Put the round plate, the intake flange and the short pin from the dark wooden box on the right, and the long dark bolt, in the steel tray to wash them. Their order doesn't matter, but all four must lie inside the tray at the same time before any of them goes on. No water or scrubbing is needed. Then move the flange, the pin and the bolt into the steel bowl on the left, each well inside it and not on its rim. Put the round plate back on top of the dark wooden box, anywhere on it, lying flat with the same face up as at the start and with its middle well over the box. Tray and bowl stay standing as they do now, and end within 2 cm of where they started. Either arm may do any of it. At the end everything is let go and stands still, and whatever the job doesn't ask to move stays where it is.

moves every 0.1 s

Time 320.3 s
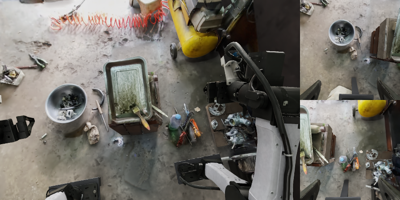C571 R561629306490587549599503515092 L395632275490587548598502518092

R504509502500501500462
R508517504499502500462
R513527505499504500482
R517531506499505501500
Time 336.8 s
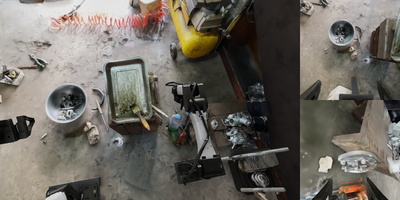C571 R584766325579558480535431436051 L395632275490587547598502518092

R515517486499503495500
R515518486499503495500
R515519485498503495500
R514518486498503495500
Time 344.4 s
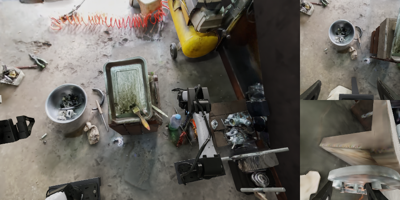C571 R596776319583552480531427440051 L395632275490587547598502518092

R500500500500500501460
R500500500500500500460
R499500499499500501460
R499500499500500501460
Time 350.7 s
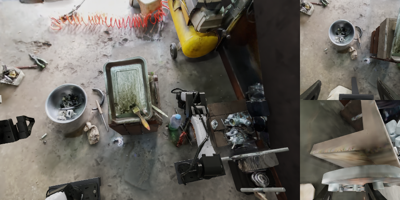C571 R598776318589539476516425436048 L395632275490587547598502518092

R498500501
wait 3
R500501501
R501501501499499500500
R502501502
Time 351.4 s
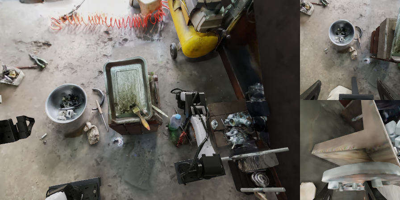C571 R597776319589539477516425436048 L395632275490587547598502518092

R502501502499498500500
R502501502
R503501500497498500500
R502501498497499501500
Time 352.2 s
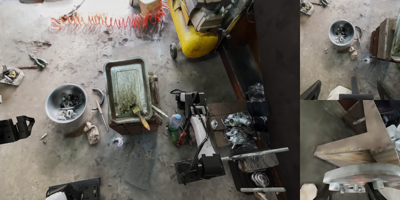C571 R598777319591537481517424438048 L395632275490587547598502518092

R501501500500502502500
hold
R500501501500501502500
R501501501499501502500
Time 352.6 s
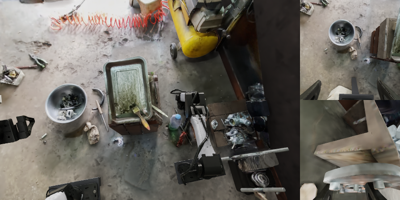C571 R598777319591537480518423439048 L395632275490587547598502518092

R502501501
R502501502499501502500
R502501502
R502501502
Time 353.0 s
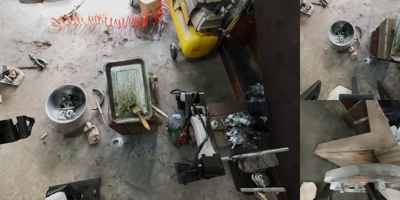C571 R598777319591537480519422441048 L395632275490587547598502518092

R502500502
R502500502
R502500502502501500460
R502500502502501500460
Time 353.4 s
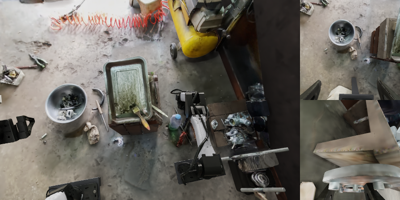C571 R598777319590537479519421442045 L395632275490587547598502518092

R502501502502501500460
R502501502502501500460
R501501502502501500460
R501501502
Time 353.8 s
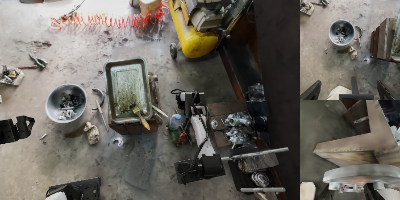C571 R598777319590538479519421441044 L395632275490587547598502518092

R502501502
R502501501
R502501501
R502501501
R502501501
R502501501
R502500501
R500499501
R498497501
R496493502
R494489503
R493484504
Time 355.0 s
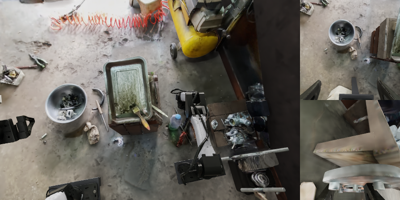C571 R598777319590538478519422440044 L395632275490587547598502518092

R492480505
R492476507
R494473510501498497490
R495475512502497496490
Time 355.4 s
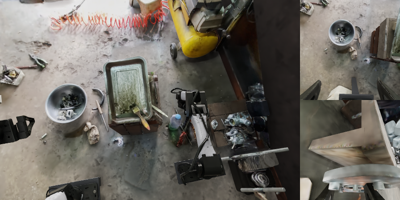C571 R597775317588541475519422440044 L395632275490587547598502518092

R496479512502496496490
R496482510502495496490
R496483510501495495490
R496482511501495495490
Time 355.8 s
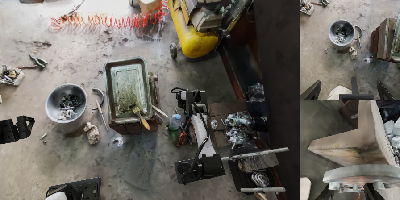C571 R597774317587541474519422440044 L395632275490587547598502518092

R496482512501495495490
R497484514503495496490
R498487510502496496490
R500493505500498497490
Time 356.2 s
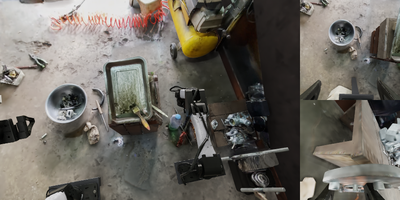C571 R595770320589540478519423439044 L395632275490587547598502518092

hold
R501502499
R500504498
R500504497
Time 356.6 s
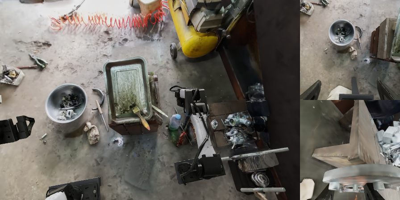C571 R596769321590538479518423439044 L395632275490587547598502518092

R500504497
R500504497
R500505496
R500505495
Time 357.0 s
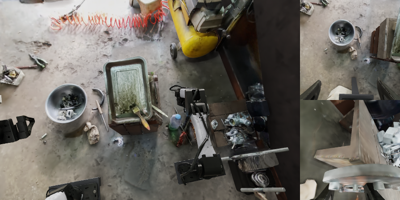C571 R596768322590538479518424438044 L395632275490587547598502518092

R500505494
R500505494
R500504495
R500502498
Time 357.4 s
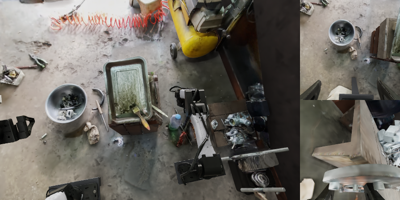C571 R596769321590538478518423439044 L395632275490587547598502518092

hold
hold
R499492501501499503490
R498484501501498506490
R496462504499496512490
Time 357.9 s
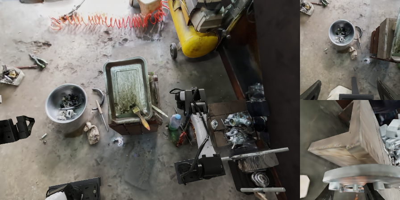C571 R596771317590539479519423439044 L395632275490587547598502518092

R494441518501495517490
R493433525500492520490
R493438523497489520490
R493451511491486520490
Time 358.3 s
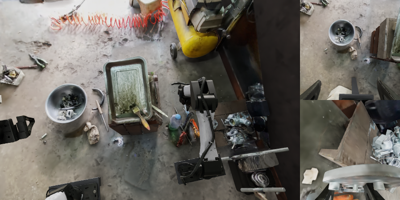C571 R592752323582556489538432438044 L395632275490587547598502518092

R493460503487484521490
R493462502487482521490
R493459506489481521490
R492457510490481521490
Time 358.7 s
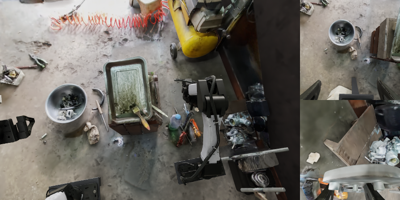C571 R589742323570571493560435454044 L395632275490587547598502518092

R491457510491481521490
R491459509492481522490
R490459506491480522490
R490459505492480522490
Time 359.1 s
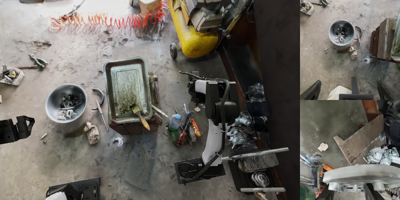C571 R586730326555583497579446471044 L395632275490587547598502518092

R488459506493480522490
R487459506494480522490
R486459509495480522490
R484456516498480523490
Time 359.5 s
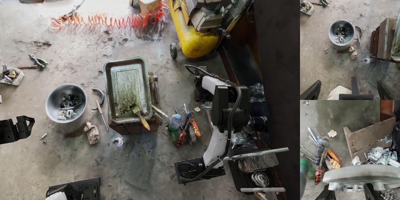C571 R583720324538592493592461492044 L395632275490587547598502518092

R482454519500480523490
R479454519501481524490
R477455518501481524490
R475456517501481524490
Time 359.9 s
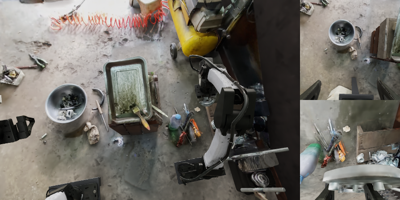C571 R577710326519597489598482510044 L395632275490587547598502518092

R473457516501481524490
R472459516503479517490
R471462515505476510490
R470466511505474504490
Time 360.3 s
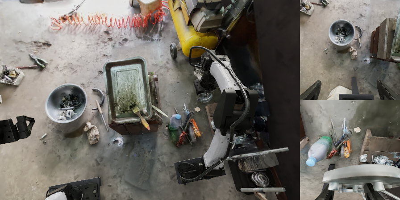C571 R570701329509599487596495528044 L395632275490587547598502518092

R466465510505472500490
R465463511507471498490
R469462512508472497490
R471463510507472496490
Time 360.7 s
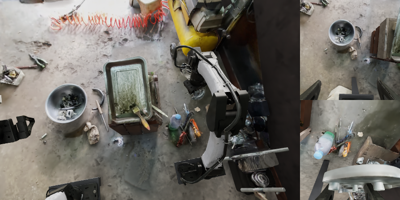C571 R560697330514598489586494551044 L395632275490587547598502518092

R471465509507472495490
R469467509507472495490
R468468508506472495490
R468468508506473495490
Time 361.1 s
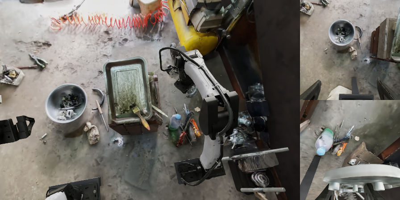C571 R549692331523597494568488572044 L395632275490587547598502518092

R469470508506473495490
R469472507506473495490
R469473506505473494490
R468473506504472494490
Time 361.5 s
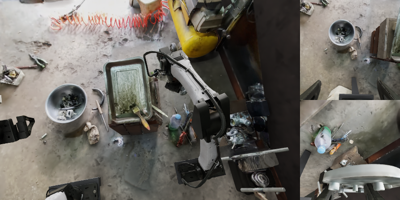C571 R537686331531595505542482589044 L395632275490587547598502518092

R468474507504472494490
R468478506503472494490
R469481505502473493490
R469484505501473493490
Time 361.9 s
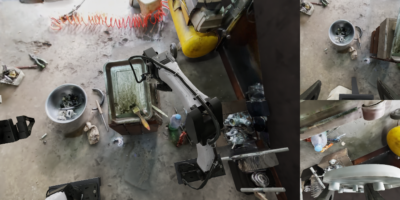C571 R525680332534593516515477596044 L395632275490587547598502518092

R468486505501472492490
R468488505500472492490
R468487504500472492490
R468486505500472492490
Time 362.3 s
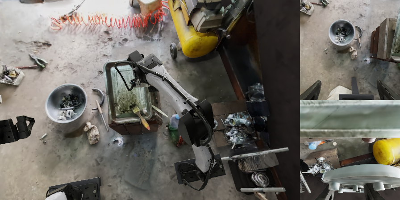C571 R514677333535590526488476596044 L395632275490587547598502518092

R468486504500472491490
R467486505500472491490
R467487504500472491490
R467489504500472491490
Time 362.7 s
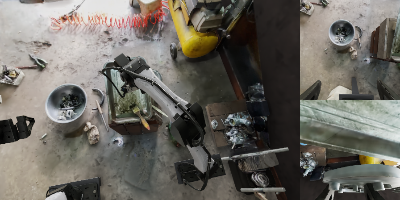C571 R502674333534587536461478589044 L395632275490587547598502518092

R467490504500472491490
R466494504500472490490
R466497505500472490490
R467505504500474492490
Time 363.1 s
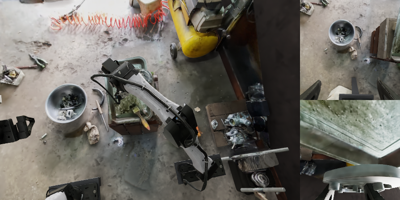C571 R493674333532584543439483578044 L395632275490587547598502518092

R466510506501477496490
R471517505500480497490
R478524502498481496490
R488523498497486495490
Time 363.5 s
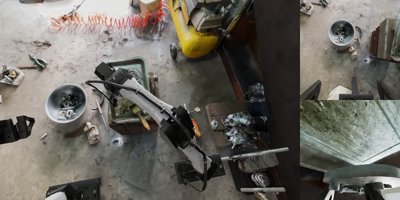C571 R482678335522582552424480562044 L395632275490587547598502518092

R493524497496488495490
R493522497497490497490
R493520497497491498490
R495518496497492498490
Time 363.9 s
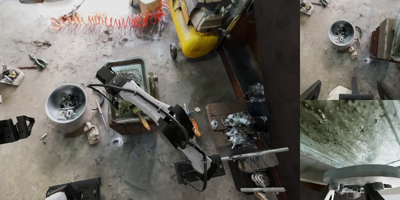C571 R480684336521582553420483557044 L395632275490587547598502518092

R495515496497494499490
R497514495497495499490
R497512496497496500490
R497513496497496500490
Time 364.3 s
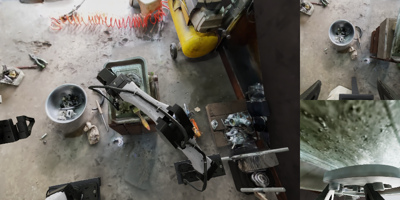C571 R480687335520582553419484556044 L395632275490587547598502518092

R497512497498497500490
R497514496498497500490
R497513496498497500490
R498511496497497499490
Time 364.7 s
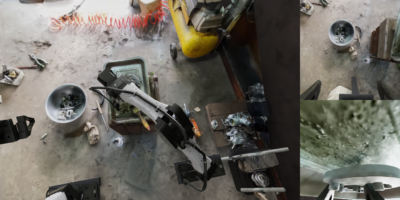C571 R480689335520582553419483556044 L395632275490587547598502518092

R498508496497497499490
R497506497498497500490
R497504497498497500490
R497504497498497500490
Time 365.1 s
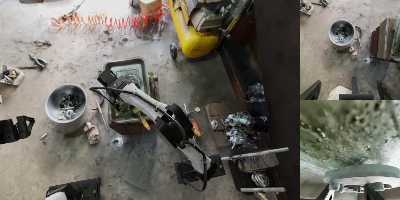C571 R480691335520582553418484556044 L395632275490587547598502518092

R498504497498497500490
R498503498
R499501498
hold
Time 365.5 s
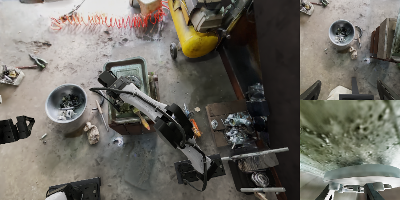C571 R479692334519583552417486554044 L395632275490587547598502518092

hold
hold
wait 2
R501500501
R502502501
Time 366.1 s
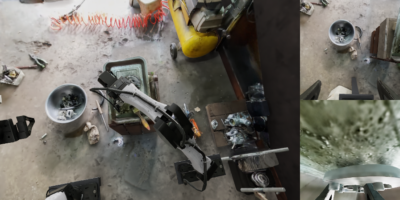C571 R479692334519583552417485554044 L395632275490587547598502518092

R503502501
R504501501
R503498502
R503497502
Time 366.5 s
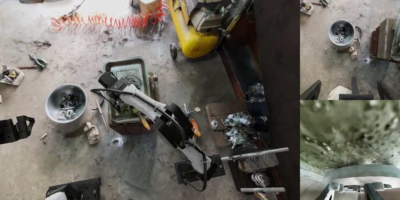C571 R479694334519583552417485554044 L395632275490587547598502518092

R503497501
R503497501
R503497501500500501514
R503497501500500501506
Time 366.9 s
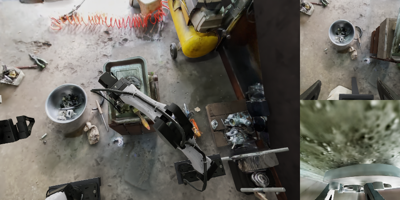C571 R479694334519583552417486553049 L395632275490587547598502518092

R502497500500500501505
R501496500
R500496500
R500496501
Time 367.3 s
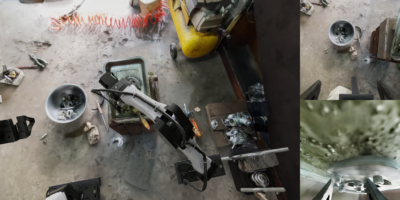C571 R480694334519583552416486553050 L395632275490587547598502518092

R499496501
R500496501
R500496501
R500497501
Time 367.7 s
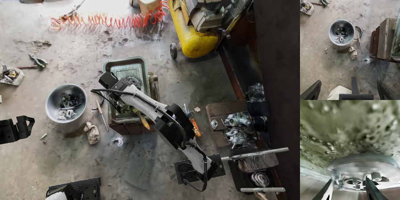C571 R479693334518583552416485553050 L395632275490587547598502518092

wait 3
R498496502
R496493504502501502500
R496484503
R497476500
